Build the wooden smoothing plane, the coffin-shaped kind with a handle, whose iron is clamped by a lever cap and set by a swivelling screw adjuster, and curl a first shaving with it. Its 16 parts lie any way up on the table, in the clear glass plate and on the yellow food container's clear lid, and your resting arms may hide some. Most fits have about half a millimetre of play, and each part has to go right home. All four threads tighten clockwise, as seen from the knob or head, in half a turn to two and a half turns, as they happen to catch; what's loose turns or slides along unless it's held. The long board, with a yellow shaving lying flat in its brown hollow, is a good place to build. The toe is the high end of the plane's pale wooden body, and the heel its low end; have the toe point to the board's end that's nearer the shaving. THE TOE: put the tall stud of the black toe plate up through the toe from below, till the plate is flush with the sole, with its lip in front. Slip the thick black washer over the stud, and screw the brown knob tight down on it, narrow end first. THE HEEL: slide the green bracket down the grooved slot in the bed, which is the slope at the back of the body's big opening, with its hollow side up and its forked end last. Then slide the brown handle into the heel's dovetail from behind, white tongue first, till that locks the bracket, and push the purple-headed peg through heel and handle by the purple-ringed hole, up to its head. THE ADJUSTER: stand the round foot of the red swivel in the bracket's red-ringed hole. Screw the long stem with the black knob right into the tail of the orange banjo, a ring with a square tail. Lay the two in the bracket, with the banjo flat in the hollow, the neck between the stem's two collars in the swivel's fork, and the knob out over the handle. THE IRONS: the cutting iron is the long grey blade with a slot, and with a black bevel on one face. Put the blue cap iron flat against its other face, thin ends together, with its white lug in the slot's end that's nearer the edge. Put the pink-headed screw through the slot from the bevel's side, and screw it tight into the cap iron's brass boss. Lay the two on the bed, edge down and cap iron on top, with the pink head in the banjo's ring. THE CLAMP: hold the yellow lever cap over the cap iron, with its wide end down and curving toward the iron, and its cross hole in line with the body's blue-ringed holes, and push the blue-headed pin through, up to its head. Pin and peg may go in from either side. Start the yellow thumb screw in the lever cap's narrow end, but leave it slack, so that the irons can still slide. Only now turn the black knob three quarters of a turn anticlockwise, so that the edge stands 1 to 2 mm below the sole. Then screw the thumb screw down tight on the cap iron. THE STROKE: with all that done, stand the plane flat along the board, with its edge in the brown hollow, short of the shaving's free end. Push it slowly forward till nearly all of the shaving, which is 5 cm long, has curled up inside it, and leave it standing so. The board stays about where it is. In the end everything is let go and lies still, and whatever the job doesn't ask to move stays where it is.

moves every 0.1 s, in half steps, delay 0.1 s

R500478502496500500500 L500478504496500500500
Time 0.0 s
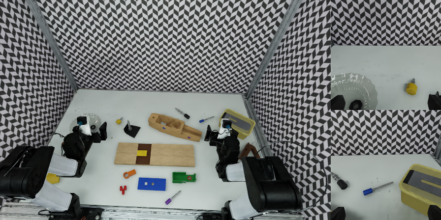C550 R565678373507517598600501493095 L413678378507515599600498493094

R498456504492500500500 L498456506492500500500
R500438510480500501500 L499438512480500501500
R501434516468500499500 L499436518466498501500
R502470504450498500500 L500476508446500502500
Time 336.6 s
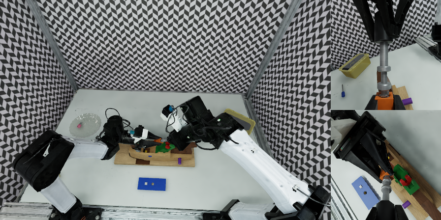C550 R503648337447579531571521568020 L495661342599504489489531406018

R502506504430610541490
R500506502422620545490
R500506500418624548490
R502506500416628548490
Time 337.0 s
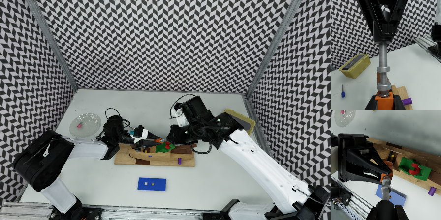C550 R503648337447579531585552511020 L495661342599504489488531406018

R502506500416630548490
R502506500416630548490
R502506500414630550490
R504506500414630550490
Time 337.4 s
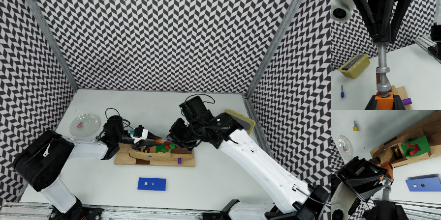C550 R503649337448579532555559441020 L495661342599504489488531406018

R502506500437594535490
R500506498461558522490
R500504496480530509490
R500504496490514504490
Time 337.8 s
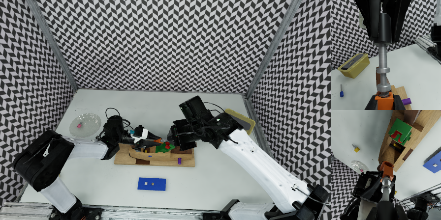C550 R503649337449580532518546413020 L495661342599504489488530405018

R502504498496506500490
R502504500
R502504498
R502504498
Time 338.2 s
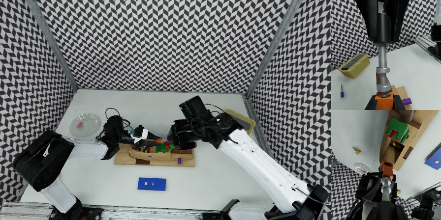C550 R503649337449580532515545412020 L495661342599504489488531406018

R502504500
R502504498
R502504498
hold
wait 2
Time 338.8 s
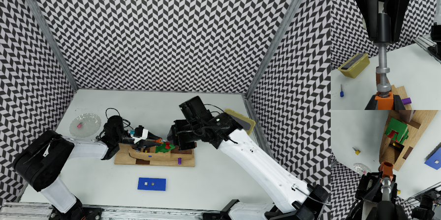C550 R503649337449580532515545412020 L495662342599505489488530405018

hold
R502502498500500498514
R502500498500500500512
R502500498500500500510
hold
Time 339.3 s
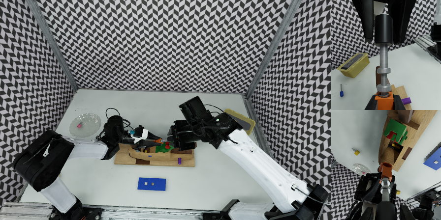C550 R503650337450581531515544411031 L495662342599505489488530405018

R500496500
R500496500
R502490502
R506488502
R504488502523464485500
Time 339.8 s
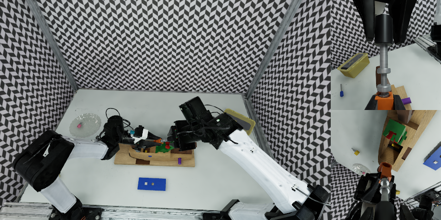C550 R504650336450581531516544411031 L495662342599505489488530405018

R502486502547428472500
R498484504566400463500
R498484506578384457500
R496484506582376454500
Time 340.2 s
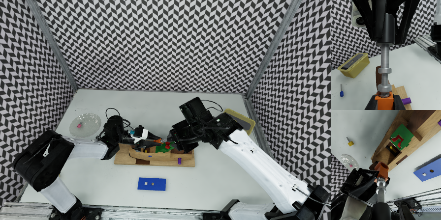C550 R504650336450581530554556437031 L495662342599505489488530406018

R496484506584372452500
R498484506586372452500
R498484506586370452500
R498484506586370452500
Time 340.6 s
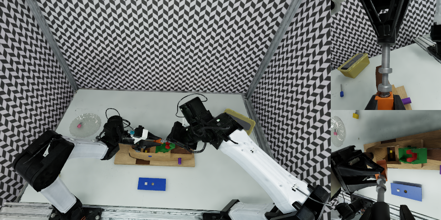C550 R504650336450581530586551505031 L495662342599504489488531406018

R498484506586370452500
R496484506586370452500
R496484506586370452500
R496484506588368452500
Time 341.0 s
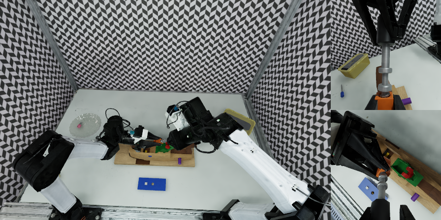C550 R505650337450581530569516571031 L495661342599504489488531406018

R496484506586368452500
R496484506586370452500
R494482506586370452500
R494482506586370452500
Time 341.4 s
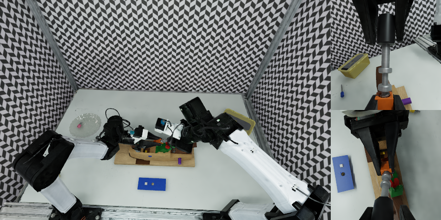C550 R505650337450582530511472595031 L495661342599504489488531406018

R494482506586370454500
R494482506586370454500
R494482506584368454500
R494482506563404467500
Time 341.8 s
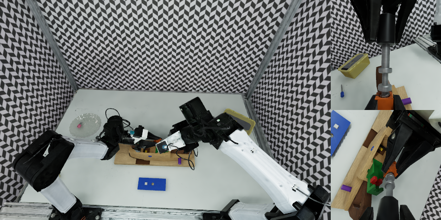C550 R504650337451582530447445564031 L495661342599504489488531406018

R494484506539440482500
R492484504520470493500
R494486502510486500500
R494486502504492502500
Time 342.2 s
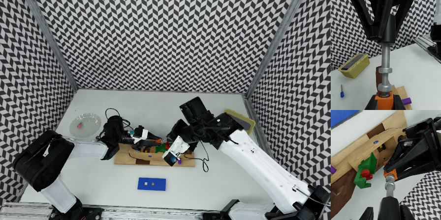C550 R504649337451582530429442540031 L495661342599504489488531406018

R494486504
R494486502
R494492500
hold
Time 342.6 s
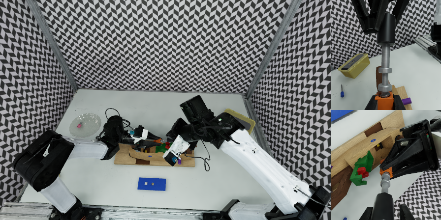C550 R504647337449580531428441536031 L495661342599504489488531406018

R498504498
R498504500
R500504502
hold
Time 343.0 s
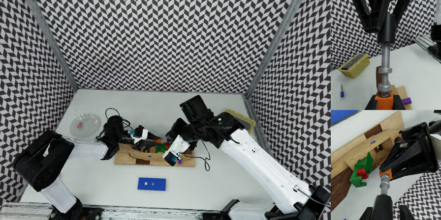C550 R503647337449581530428441537031 L495661342599504489488531406018

hold
hold
hold
R498500496
R496502490
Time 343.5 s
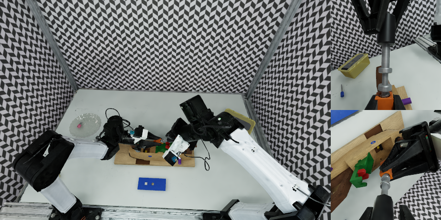C550 R503648337449581530428441538031 L495661342599504489488531406018

R496502490500500500469
R498502494502500500469
R500502494502500500480
R500502494502498500480
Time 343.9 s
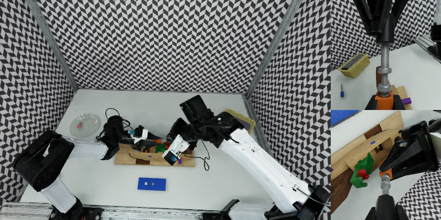C550 R503648337449581530429441539021 L495661342599504489488531406018

R500502494502498500480
R498504496
R496508496
R496508496481532513490
R496506496459566526490
R498504498440594537490
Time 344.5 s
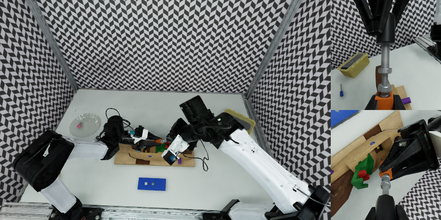C550 R503648337449581530437441550021 L495662342599505489488530405018

R498504498430608543490
R498504498426614547490
R498504498424618547490
R496504498424620549490
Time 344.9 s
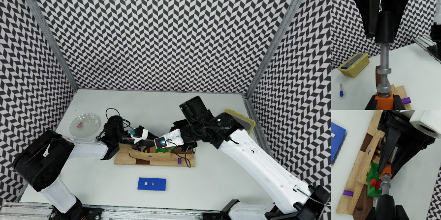C550 R504648337449580530486457589021 L495662342599505489488530405018

R496502498422620549490
R496504500444588537490
R496504500465554524490
R496504500461560526490
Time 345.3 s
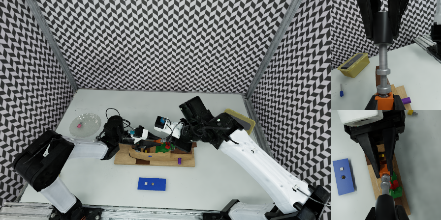C550 R504648337449580531536488592021 L495662342599505489488530405018

R496504500449580534490
R496504500436600541490
R496504500430612545490
R496504500426616547490
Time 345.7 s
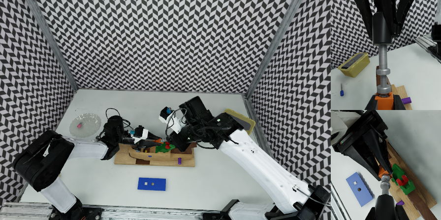C550 R504649337449580531570518569021 L495662342599505489489530405018

R498504500424620549490
R498504500424620549490
R498504502422620549490
R498504500436600541490
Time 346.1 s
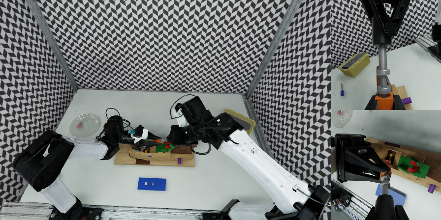C550 R504649337449580532585552508021 L495662343599505490489530405018

R498504500449580532490
R500504500461562524490
R500504500467554521490
R500504500469548519490
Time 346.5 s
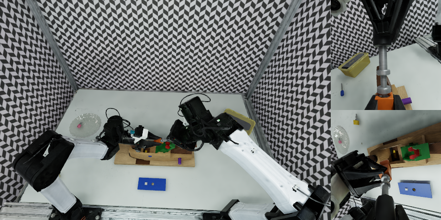C550 R504649336449580532573560466021 L495662343599505490489530405018

R500504500471548519490
R500504500471546517490
R502504500471546517490
R502504500471546517490
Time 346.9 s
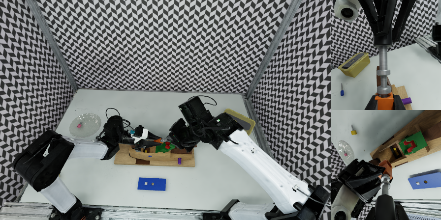C550 R503649336449580532557559443021 L495662343599505490489530405018

R502504500471546517490
R502504500471546517490
R502504500471544517490
R502504500471546517490
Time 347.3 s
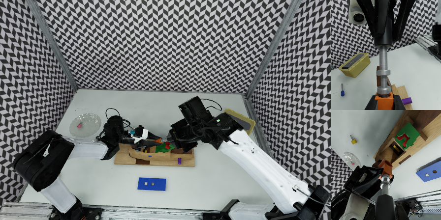C550 R503649336449580532537554424021 L495662343599505490489530405018

R502504500471546517490
R502504500479534513490
R502504500486522507490
R502504500492512504490
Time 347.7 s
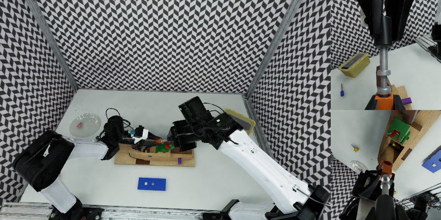C550 R503649336449580532520547414021 L495662342599505490489531405018

R502504500496506502490
R502504500
R502504500
R502504500
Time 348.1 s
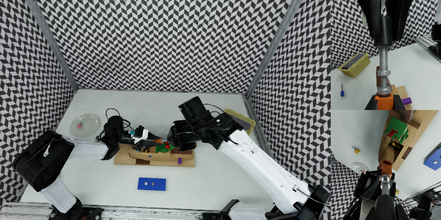C550 R503649336449580532517545413021 L495662342599505490489531406018

R502504500
R502504500
R502504500
R500504500
